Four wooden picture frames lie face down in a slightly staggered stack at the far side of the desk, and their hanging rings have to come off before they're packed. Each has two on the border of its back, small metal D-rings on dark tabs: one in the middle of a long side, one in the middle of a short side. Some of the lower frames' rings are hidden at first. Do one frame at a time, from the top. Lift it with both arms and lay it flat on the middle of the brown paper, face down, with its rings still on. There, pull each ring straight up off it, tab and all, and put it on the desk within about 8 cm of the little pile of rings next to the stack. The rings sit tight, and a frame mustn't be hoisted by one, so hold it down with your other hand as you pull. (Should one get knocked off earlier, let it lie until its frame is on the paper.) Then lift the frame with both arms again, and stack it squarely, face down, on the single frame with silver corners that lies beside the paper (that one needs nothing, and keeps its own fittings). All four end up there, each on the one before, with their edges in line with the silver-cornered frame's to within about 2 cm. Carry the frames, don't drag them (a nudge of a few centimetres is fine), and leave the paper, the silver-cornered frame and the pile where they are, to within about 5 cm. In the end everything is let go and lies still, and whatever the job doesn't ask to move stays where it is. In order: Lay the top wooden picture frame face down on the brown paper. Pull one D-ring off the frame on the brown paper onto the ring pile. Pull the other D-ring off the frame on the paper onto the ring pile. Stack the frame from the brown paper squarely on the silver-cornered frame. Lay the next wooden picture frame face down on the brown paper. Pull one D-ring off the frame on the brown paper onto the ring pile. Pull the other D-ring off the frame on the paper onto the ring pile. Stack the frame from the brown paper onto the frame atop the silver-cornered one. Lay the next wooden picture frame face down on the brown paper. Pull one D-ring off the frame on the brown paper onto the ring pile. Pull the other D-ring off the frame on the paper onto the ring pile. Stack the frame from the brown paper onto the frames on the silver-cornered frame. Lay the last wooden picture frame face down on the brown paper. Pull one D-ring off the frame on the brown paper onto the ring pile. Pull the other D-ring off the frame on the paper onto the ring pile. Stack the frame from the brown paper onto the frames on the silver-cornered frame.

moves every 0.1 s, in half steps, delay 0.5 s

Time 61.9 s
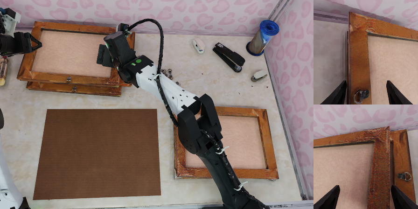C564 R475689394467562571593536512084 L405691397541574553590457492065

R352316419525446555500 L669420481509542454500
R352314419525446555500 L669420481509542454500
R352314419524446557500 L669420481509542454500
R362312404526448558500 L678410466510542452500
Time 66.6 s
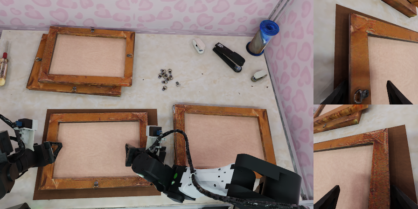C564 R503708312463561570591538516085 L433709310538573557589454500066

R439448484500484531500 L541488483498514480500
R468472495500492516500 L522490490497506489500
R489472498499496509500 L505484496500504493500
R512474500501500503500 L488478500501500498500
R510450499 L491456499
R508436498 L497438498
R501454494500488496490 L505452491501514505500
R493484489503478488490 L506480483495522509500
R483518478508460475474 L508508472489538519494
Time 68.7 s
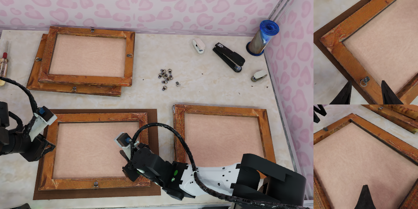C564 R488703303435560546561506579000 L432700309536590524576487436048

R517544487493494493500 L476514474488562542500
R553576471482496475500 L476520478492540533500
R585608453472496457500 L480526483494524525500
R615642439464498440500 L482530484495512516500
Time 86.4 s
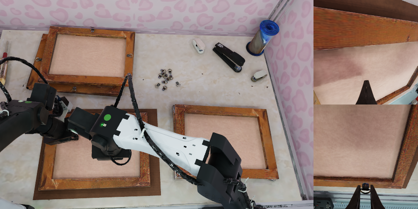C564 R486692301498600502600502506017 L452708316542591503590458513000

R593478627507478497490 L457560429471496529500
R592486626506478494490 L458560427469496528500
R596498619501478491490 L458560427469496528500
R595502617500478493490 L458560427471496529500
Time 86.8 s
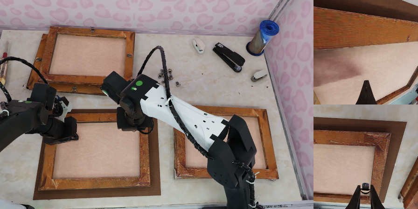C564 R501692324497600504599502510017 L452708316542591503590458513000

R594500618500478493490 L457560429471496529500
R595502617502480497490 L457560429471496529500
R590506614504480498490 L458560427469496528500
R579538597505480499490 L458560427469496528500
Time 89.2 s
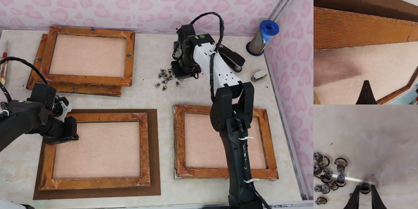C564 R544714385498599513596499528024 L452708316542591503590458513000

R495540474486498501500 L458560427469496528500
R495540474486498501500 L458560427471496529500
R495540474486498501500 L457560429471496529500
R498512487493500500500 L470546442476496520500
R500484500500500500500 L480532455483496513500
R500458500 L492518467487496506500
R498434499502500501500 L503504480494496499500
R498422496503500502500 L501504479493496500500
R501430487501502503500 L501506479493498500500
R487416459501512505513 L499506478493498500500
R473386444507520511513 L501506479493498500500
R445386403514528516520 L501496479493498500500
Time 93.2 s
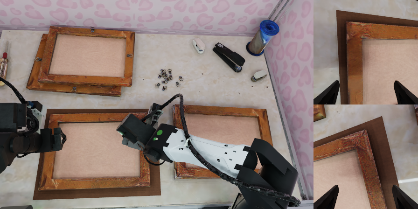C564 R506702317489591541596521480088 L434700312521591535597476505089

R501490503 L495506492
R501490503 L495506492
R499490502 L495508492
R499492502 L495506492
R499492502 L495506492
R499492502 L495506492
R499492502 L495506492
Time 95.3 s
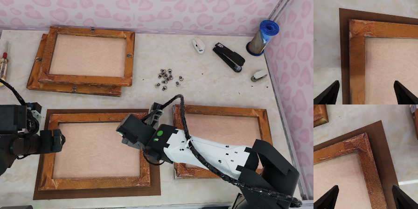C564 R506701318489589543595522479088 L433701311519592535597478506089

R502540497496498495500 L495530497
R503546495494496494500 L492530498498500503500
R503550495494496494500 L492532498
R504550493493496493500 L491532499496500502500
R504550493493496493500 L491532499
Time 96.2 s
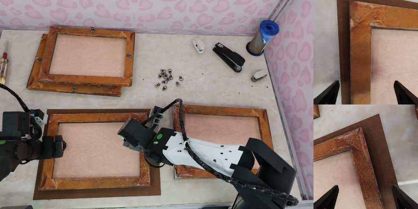C564 R507707317490590543596521479088 L432709308518593532598479506089

R461522488491492506500 L527522479487502494500
R453520488489492507500 L530522474485502493500
R449518488489492507500 L532522470484502492500
R436494489493490524500 L538512469485504479500
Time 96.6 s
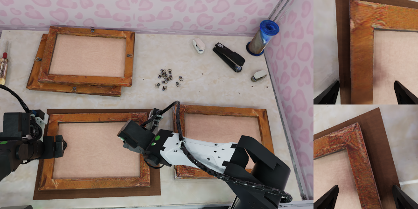C564 R506710317490590543596520479088 L432710310519592534598478505089

R422472490498488541500 L540502468487506464500
R400450491501484559500 L550492467486508449500
R378428493503482575500 L568484466488512436500
R353408495505478588500 L581476463487518429500
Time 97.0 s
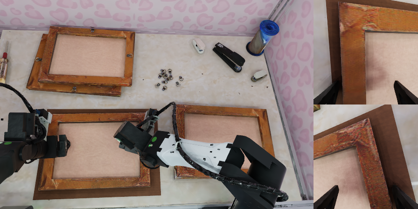C564 R502711317487589543595523481088 L436711311520592535597477504089

R332388498508476599500 L593470463489522423500
R332390498506476593500 L593472463489522430500
R334392499505476588500 L595474464489522437500
R334392499503474584500 L596476462488524443500
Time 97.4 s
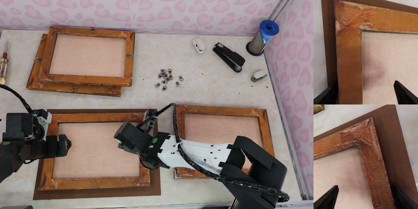C564 R502710317483588544594528482089 L436710311526590535595470505090

R334394499503474584500 L596478462488524443500
R334392499503474584500 L596478462488524443500
R334394499503474584500 L596478462488524443500
R334394499503474584500 L596478462488522443500
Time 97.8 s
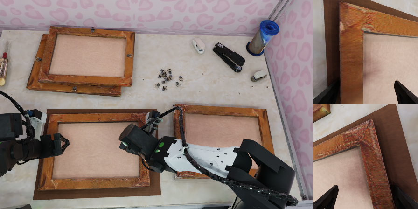C564 R502709316477585547592534482089 L436709311535586536592460506090

R334392499503474584500 L596478462488522443500
R333376501504474585500 L595464467491524443500
R332358503508474587500 L595450471492524444500
R331340504510474588500 L595438476495524443500
R330322506511474589500 L594424480498524442500
R329306508513476590500 L596414488504526444500
R328294512515476591500 L595402502508526444500
R326288516517476590500 L595396509513526445500
R325284517517476590500 L594394511516526444500
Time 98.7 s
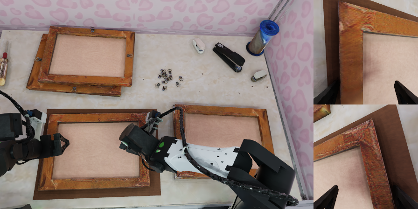C564 R502709316477585547592535482090 L436709310535587536592460506091

R325298515517476590500 L596408505513526445500
R326312513517474588500 L596420500511526443500
R328324510517474588500 L597432498508528444500
R328328510517474588500 L598434497508528444500
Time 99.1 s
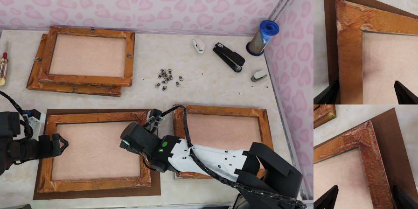C564 R502704316475585547591537482090 L436705309535587534591460507091

R326328508517474588500 L597434498508528444500
R328328510517474588500 L597434498508528444500
R328328510517474588500 L597434498508528444500
R326328508517474588500 L597434498508526444500
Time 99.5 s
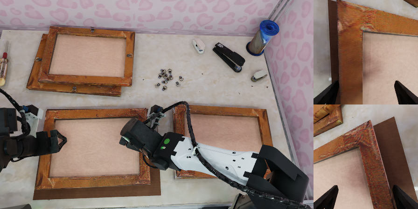C564 R501700317475584548591538482090 L435701310535587536592460506091

R338314511517476588500 L606412495508526441500
R349298513518478586500 L616390494507526439500
R367280510516476585500 L632366499510528441500
R383272511517472583500 L643356503511530443500
R407286511518470579500 L665354510515532446500
R424304510517466576500 L679358514516532447500
R438330509516464573500 L696374512515530446500
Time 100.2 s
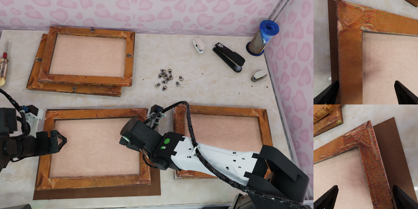C564 R502699317475584548591538482090 L436700310535587535591460506091

R446356507514460572500 L706382516514530443500
R453386500512456568500 L712384522515528441500
R455406496511452566500 L717378536521524438500
R461418495510450560500 L722364551530520436500
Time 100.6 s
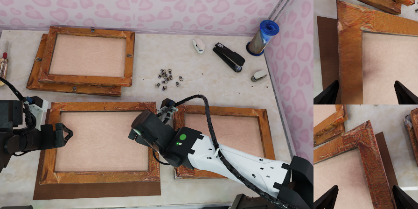C564 R510688319476583550590538480090 L444688313537584538591459502091

R465424495509448557500 L726352561536518433500
R471430494509448555500 L730342565540518431500
R477438491508446552500 L736334567541518429500
R482448487506446548500 L741330563540516426500
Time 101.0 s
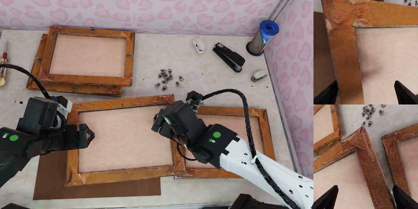C564 R527680322477581554589540478090 L461687310539586532591458500091

R485458482504444547500 L744324560540516423500
R486466477500446547500 L745322559540514423500
R489474472498446546500 L749316556539514421500
R487476471495448546500 L750314555539514421500
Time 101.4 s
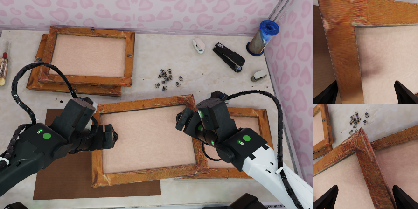C564 R544681323478581555589540477090 L478687310540587529591458502091

R486476470495450551500 L752312551538514418500
R481474470494452555500 L751316546536512419500
R478470475497454559500 L750320536532512421500
R473458483502458562500 L753320528528514419500
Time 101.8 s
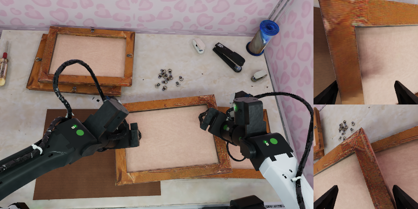C564 R562681324478581554589540476090 L496687312540587528591458501091

R467452489506460567500 L752324518526516420500
R461452490507464570500 L750330510523516420500
R458454493507466572500 L750334501522518422500
R447466491508468575500 L743344494519518423500
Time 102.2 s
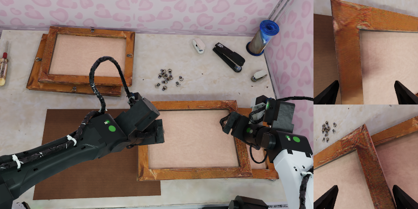C564 R580685322481586548589536472090 L513685315540586531590457501091

R437478492509470578500 L737354488517520422500
R409492491508472580500 L711364484517520422500
R388500492510474579500 L691370483519520420500
R369486495512478580500 L671358481519520420500
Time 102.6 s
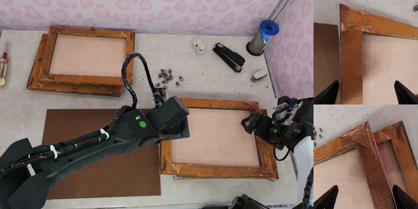C564 R598685322483587546590533470090 L531683320541584535590456501091

R365474495513480578500 L668342483521522416500
R366468493510484579500 L668332483522522415500
R366466493509484578500 L668330483522522415500
R365468490507486577500 L666330482522522415500
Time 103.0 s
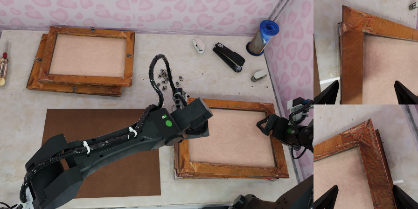C564 R610689322482588543591532472090 L544686321541584535590456502091

R365468490506486579500 L666330482522522415500
R365468490506486579500 L666332482522522415500
R366468489506486579500 L666332482522522415500
R363480494506484579500 L665340484522520415500
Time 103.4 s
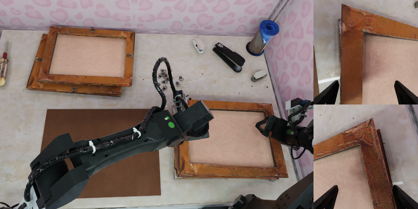C564 R610691323481587544591533476090 L544689321539585535590457503091

R359490496506480579500 L664350485522518415500
R359498493503482579500 L662362484521518416500
R356498487500482580500 L661376481520520418500
R354494481500484580500 L659384478517520422500
R355492480499484579500 L659390478516522423500
R354494479498484581500 L659394478516522423500
R355496477495486581500 L660398476515522425500
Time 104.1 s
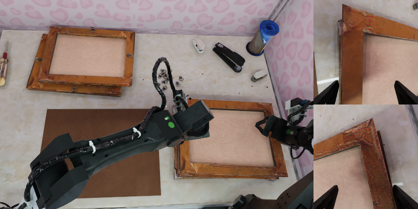C564 R611692323480587545591533476090 L544688322540584536590456503091

R353496476495486581500 L660400476514522424500
R354496474496486580500 L660398476514522424500
R356490475496486580500 L660386476515524422500
R354490474496486580500 L660380476516524423500
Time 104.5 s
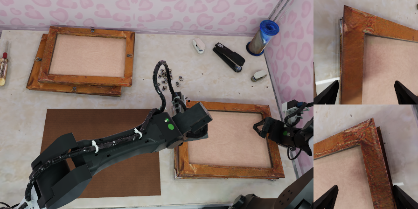C564 R610696323479587544591533477090 L544692322539585536590457505091

R353490471495488581500 L659380473515524425500
R353490471493488580500 L659380473514524424500
R352490470493486580500 L657380474514524424500
R353490471493486580500 L658380472514524424500
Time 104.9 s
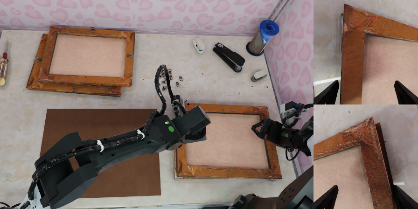C564 R610698323479587544591534477090 L544697322538585536590458505091

R353490471493488580500 L658380472514524424500
R353490471493488580500 L658380472514524424500
R382490475494490564500 L627402479511520439500
R411492481494492548500 L595426486508514456500
R439494484495494532500 L565448490504510470500
R467494489495498516500 L534470498502504485500
R489486495498498508500 L513472498501502491500
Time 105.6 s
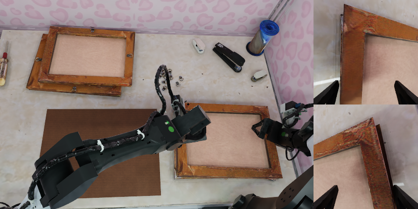C564 R610698323479587544591534477090 L544696322538585536590457505091

R512478500501500503500 L489476498499500497500
R509454501 L490452496
R505434503501498505500 L492428498
R484442511503496507500 L482428506501502498500
R461460514503494507500 L472434518
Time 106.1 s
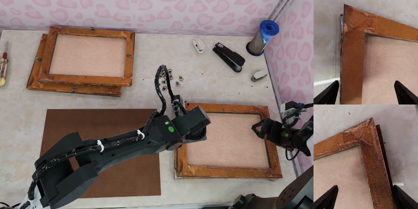C564 R610698323480588544592533477090 L544696322538585536590457505091

R430478525504494509500 L439446535504502498500
R408484540504494509500 L411458553504502500500
R386490557506494509500 L378470569505504503495
R376492569510496506500 L369472580508506502495
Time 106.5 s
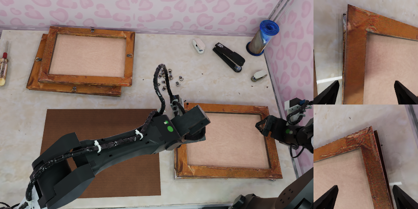C564 R612692324482588544592531476090 L543694321538586535591458505090

R371494581511498505500 L367474583509508501494
R374494587514502504500 L369474584511510502500
R377494594515504502500 L373476582512514500500
R379498597514504504500 L374478580512514500500
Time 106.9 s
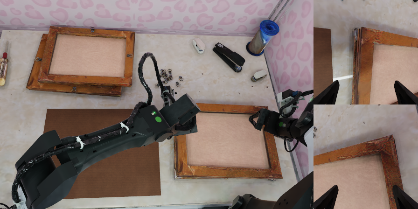C564 R602688329480587544594530483090 L532689326536586537591459506089

R379498602514504504500 L374480580512516500495
R378486611518504502500 L375480581512516503495
R373478615522502502500 L377480579512516503494
R372478614522500502500 L377480579512518503500
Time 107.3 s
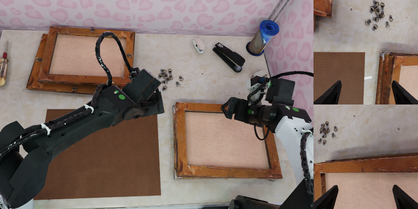C564 R579688339477586546595529492090 L508688341532586539592462508083

R371482611520500503495 L377480582512518503500
R370486608518498502495 L377482586512518503500
R367488606518498502500 L379492587510516504495
R366490603518496502500 L376502584505516503495
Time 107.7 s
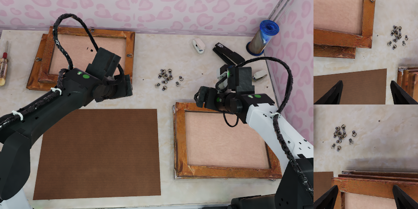C564 R557690351477585548596528497090 L483688355530586542593464507077

R366492601516496500500 L377504582504516505494
R365494598516494500500 L375502581505516503500
R368502593514494499500 L375510578505516503500
R372516586509494496500 L377520575505516503500
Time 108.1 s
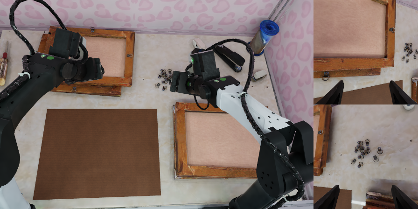C564 R536689365477581553597526503086 L459685369528584547594467503074

R390534573508494495500 L394540566503516502500
R404548561503494495500 L410554555502516501500
R436552540500496493500 L442556537500514500500
R452546532500496496500 L464548527501514498500
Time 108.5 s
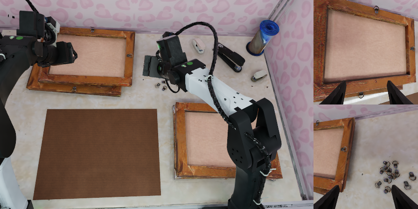C564 R513688381474576560596525510086 L436685384526583550595470501067

R478532517 L489524514502512497500
R489520510 L502504513503510495500
R495512509 L506494509503506495500
R493508507 L505494508503506495500
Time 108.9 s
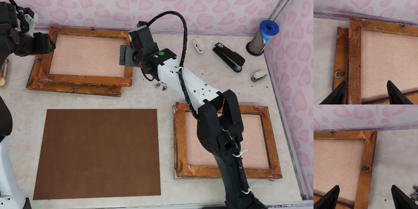C564 R493691393473572564596523515086 L416691395524582552596473498067

R493508507 L504500505500504496500
R493512507 L506502506500504496500
R493512507 L504500505500504496500
R493510507 L504502505501504494500
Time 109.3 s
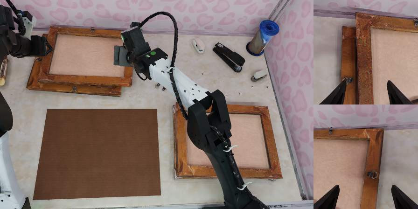C564 R490695395474573564597521515086 L412696397524583551597474495067

R493512507 L504502505501504494500
R493512507 L504502505501504494500
R493512507 L504502505500504496500
R493512507 L504502505500504496500
R493512507 L503502507
R495512504 L502504504
R496510502 L502504504
R497506501 L503504502
L503504502
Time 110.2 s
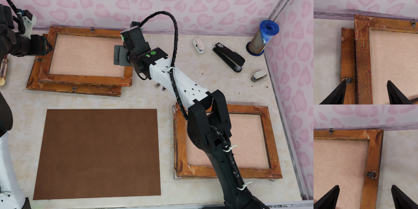C564 R490694395474573564597521515086 L412695397525582551596474494067

L503504502
L503504502
L503504502
L503504502
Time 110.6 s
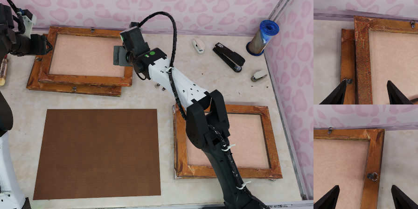C564 R489696396474573564597520515086 L412695397525582551596474494067

L502504501
L503504502
L503504502
L503504502
L503504502
L503504502
L501504503
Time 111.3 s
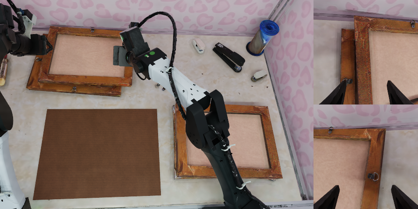C564 R489696396474573563596521516086 L412695397525582551596474494067

hold
hold
hold
hold
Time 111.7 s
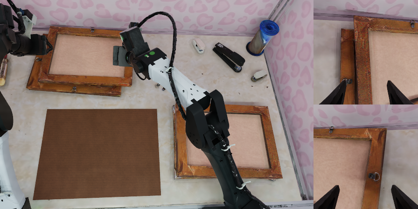C564 R489696396473573563596521517086 L413695398526582551596474494067

hold
hold
hold
hold
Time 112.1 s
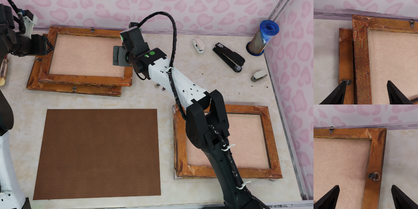C564 R489696396473573563596521517086 L413696398527582550596473493067

hold
hold
hold
R502508501 L502514501
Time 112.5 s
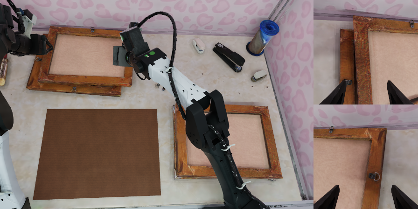C564 R489696396473573563596521517086 L413696398527582550596472493067

R503516499 L501526503498500499500
R504528498498500499500 L500534500
R504540493495500497500 L498540499497498501500
R506548490493500496500 L497538498
R507554488493500496500 L495540497496498502500
R508556486493500496500 L495542497
R508554486493498496500 L493544496495498504500
R507550488493498496500 L493544496495498504500
R506546487496498495500 L493544496495498504500
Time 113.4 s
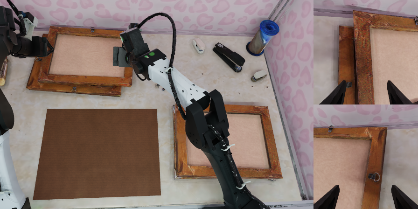C564 R489697396473573563596521517086 L413699398528582549596472493067

R506548487496500495500 L493546493495498504500
R509556485493500493500 L493548493493498503500
R500556477490498494500 L507546488492500502500
R488558469487494494500 L523548481488502500500
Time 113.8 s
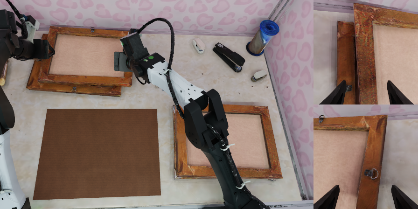C564 R490704394475575561597520516086 L413703398528583549596472493067

R476558467486492496500 L537552478487504499500
R467560461486490496500 L546554474484506495500
R456562457483488497500 L557558469483506494500
R451562449483486497500 L569560465479508492500
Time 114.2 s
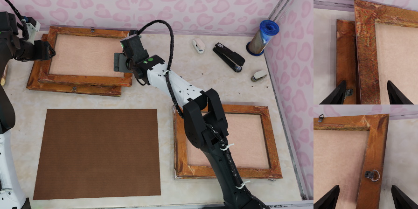C564 R489705395473574562596520517086 L413705398528583549596471493067

R444542447483482508500 L580550462478510482500
R428520442485476521500 L589538458477512472500
R408500436487470537500 L593528459477514460500
R386480433489464549500 L612516456477520449500
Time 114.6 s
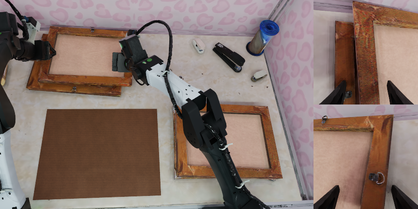C564 R486705395471573563596522518086 L413705399529582550595471492067

R366458428490458559500 L630506455477524439500
R346438422491452569500 L649498455476528432500
R346438422492452563500 L649500455478528437500
R346440418493452557500 L649500455481528444500
